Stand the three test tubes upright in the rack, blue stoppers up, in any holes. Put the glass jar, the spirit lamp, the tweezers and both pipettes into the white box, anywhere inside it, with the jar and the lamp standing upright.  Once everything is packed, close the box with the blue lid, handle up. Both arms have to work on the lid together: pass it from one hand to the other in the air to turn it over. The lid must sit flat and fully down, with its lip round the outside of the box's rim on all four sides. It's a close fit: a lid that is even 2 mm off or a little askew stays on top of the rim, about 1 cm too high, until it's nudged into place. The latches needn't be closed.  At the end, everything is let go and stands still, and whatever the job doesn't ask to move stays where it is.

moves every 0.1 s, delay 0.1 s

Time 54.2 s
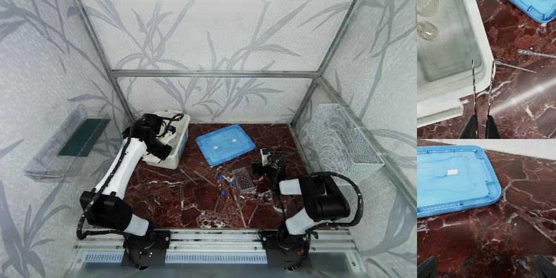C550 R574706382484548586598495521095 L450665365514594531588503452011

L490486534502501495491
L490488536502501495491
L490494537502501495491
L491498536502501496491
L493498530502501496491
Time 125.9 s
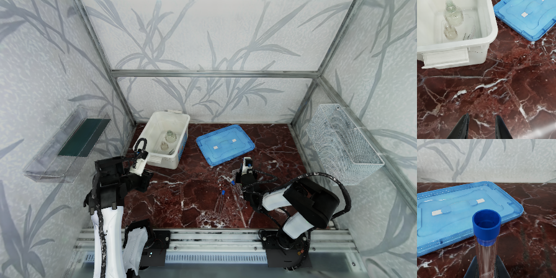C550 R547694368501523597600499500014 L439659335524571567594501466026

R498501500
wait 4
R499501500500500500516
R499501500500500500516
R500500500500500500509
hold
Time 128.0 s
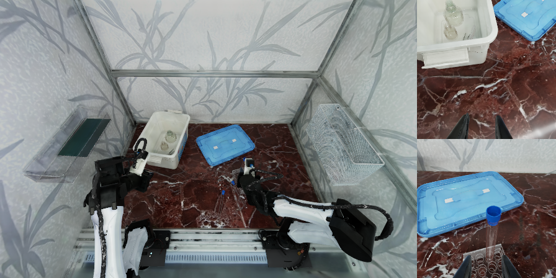C550 R546687357496538592600499505029 L439659335524571567594501466026

R502519472471495490500
R502517471470494491500
R502515470470494492500
R503516469469494491500
R504519468469494491500
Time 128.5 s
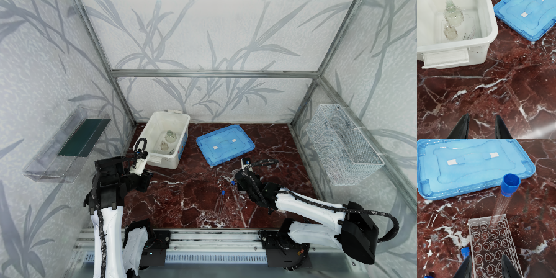C550 R544690350493565576599494514029 L439659335524571567594501466026

R506520468468495490500
R507519467469495490500
R507517467469495491500
R507515467469495491500
R507514467469495491500
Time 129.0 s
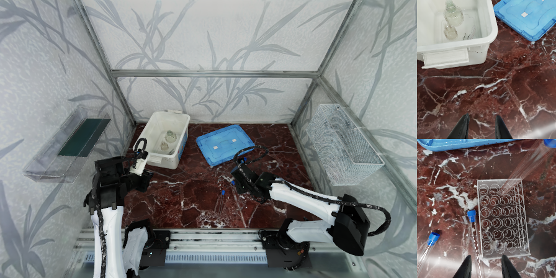C550 R543695342495587549597493523029 L439659335524571567594501466026

R506512466469494491500
R507511465470494491500
R508507471477495493500
R509506472479495493500
R509504474480495493500
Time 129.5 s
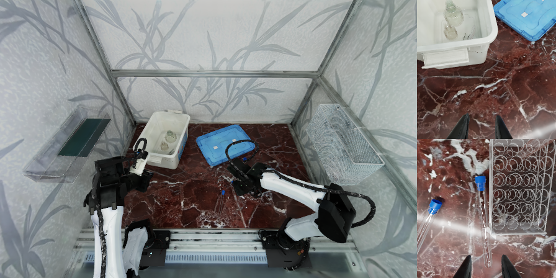C550 R542700335499598521595495530029 L439659335524571567594501466026

R508503477481496493500
R508504480485497494500
R509505482488498495500
R509506485491498495500
R510507486492499495500
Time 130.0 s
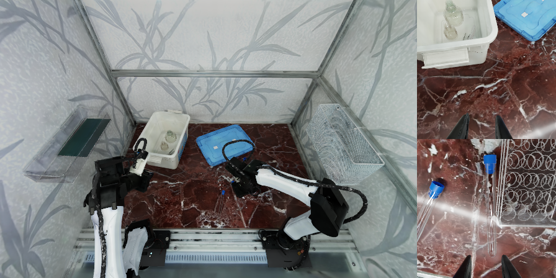C550 R541702331500600508594498534029 L439659335524571567594501466026

R510508487492499495500
R511506487493499495500
R511505487493499494500
R511504488494499495500
R510503488494499495500
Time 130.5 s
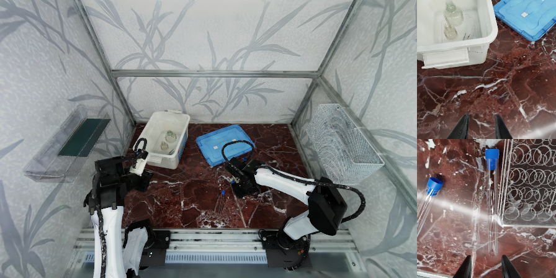C550 R542703330500600505594498535029 L439659335524571567594501466026

R510503488495499495500
R510503488495500495500
R511503488495500495500
R511502488495500495500
R510502488495500495500
R510502489495500495500
R510502489495500495500
R510502489495500495500
R510502489495500495500
R515516490495498495505
R518530493495497496505
R516527495496497497500
R507527499498498499500
R499526501
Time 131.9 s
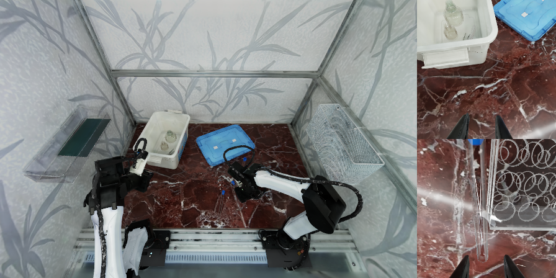C550 R547711328505600500593495536034 L439659335524571567594501466026

R496526498
R495522495
R488512496
R484505494
R483502492
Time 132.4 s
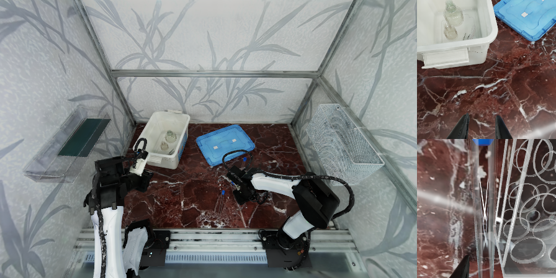C550 R545719328504600501593496537034 L439659335524571567594501466026

R483500493498501500500
R483499500496501499500
R484499505494501498500
R486499512491501496500
R489499515488501495500
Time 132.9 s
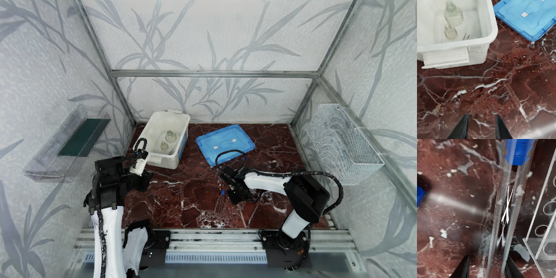C550 R538720329503600499593497538034 L439659335524571567594501466026

R493499515487501494500
R498499512487500494500
R501499506488499494500
R504499500490498495500
R504499499491498495500
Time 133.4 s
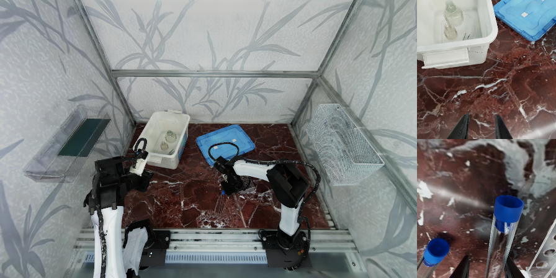C550 R532720338506599488593498536034 L439659335524571567594501466026

R504499499492499495500
R503499501492499495500
R503500502493500496500
R503500501493499496500
R503500502493499496500
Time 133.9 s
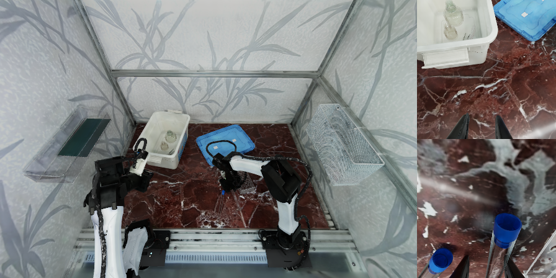C550 R531720340509598483593498537034 L439659335524571567594501466026

R503500500494499496500
R504500497495499497500
R506500495495500497500
R506500494496500497500
R506500494496500497500
